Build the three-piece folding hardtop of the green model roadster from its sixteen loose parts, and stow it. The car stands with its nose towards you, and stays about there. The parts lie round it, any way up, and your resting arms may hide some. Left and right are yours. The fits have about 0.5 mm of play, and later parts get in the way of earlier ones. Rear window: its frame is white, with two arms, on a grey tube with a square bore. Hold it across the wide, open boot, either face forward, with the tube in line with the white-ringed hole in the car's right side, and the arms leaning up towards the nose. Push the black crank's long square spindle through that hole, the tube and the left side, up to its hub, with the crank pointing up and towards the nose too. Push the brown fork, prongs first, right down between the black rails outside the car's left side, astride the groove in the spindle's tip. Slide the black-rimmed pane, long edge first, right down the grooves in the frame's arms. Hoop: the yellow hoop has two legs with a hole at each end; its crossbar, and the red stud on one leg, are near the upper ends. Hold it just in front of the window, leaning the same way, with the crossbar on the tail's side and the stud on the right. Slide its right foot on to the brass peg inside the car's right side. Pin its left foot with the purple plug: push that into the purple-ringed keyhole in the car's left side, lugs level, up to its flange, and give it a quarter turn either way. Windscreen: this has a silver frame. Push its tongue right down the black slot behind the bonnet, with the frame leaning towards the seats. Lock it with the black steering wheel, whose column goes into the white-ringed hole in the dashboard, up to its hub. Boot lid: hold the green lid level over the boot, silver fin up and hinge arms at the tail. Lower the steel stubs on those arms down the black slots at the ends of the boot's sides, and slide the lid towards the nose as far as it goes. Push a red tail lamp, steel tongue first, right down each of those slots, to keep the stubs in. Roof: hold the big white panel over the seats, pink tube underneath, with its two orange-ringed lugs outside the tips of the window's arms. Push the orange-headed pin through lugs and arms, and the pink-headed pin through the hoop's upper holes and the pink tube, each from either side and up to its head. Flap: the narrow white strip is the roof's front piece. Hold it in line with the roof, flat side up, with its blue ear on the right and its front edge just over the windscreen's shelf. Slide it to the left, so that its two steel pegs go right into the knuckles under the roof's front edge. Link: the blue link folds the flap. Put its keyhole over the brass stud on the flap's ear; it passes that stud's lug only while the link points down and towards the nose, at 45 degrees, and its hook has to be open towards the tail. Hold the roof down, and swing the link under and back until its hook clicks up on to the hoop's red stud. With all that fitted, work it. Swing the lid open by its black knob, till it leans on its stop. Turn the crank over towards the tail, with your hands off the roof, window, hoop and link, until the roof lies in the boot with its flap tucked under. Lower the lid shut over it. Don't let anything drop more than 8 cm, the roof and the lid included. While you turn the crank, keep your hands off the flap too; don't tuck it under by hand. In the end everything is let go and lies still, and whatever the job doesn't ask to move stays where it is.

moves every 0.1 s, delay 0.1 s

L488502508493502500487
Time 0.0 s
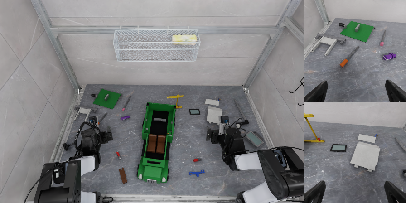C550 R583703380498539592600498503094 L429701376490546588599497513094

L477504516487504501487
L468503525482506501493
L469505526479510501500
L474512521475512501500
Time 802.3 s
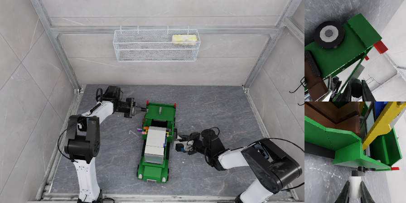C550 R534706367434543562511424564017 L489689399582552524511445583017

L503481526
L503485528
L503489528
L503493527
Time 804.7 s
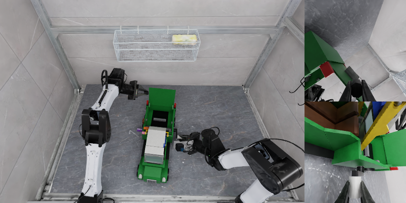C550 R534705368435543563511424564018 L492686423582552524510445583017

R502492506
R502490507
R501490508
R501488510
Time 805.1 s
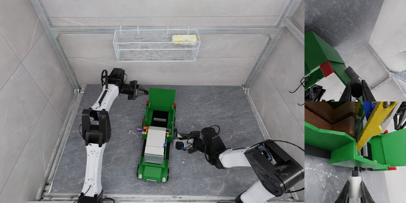C550 R534704369435544562511425565017 L492686423582552524510445583017

R501485513
R501482516503499501490
R502482520504499501490
R502482523504499500490
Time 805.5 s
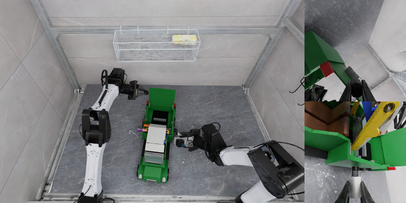C550 R534702371435545561511426566017 L492686423582552524510445583017

R502485525504500500490
R502490524
R502494523
R503496525
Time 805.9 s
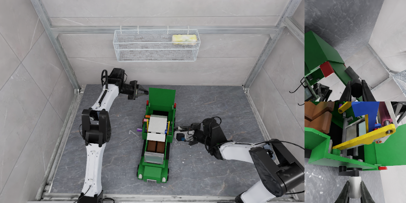C550 R535698378435544563511424564017 L492686423582552524510445583017

R503499525
R502502523
R502504522
R502506520
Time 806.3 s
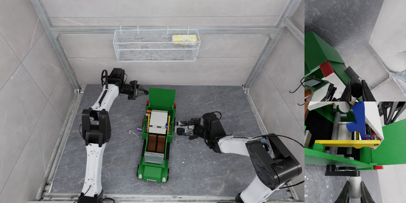C550 R536698385435543563511423563017 L492686423582552524510445583017

R502508519
R502509517
R501510516
R501510514
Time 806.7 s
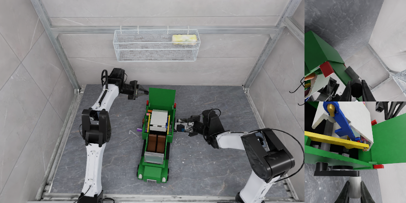C550 R537700390436543563511424564017 L492686423582552524510445583017

R501508510
R501507508
R501508508
R501507507
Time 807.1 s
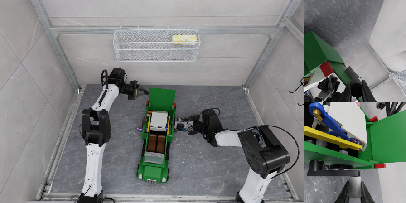C550 R537702392436543563511423563017 L492686423582552524510445583017

R501508507
R501508507
R501509507
R501510507
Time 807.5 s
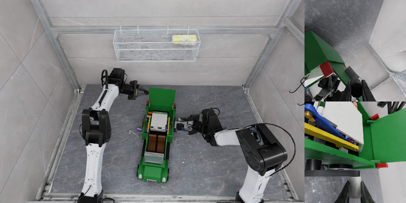C550 R537704393436543563511423563017 L492686423582552524511445583017

R501507505
R500506504
R500504503
R500504503
